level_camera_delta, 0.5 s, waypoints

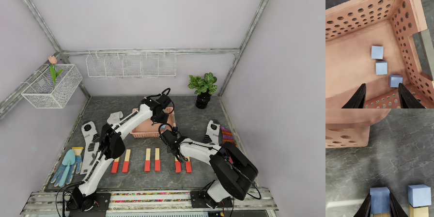R 81 768 324, 10 89 44, 99 -10 -4, 27. L -7 700 471, 17 95 28, 95 -8 -31, 50. Camera 790, 0 77 64, 100 0 0

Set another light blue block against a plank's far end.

R501502498499500500519 L500500500500499501501
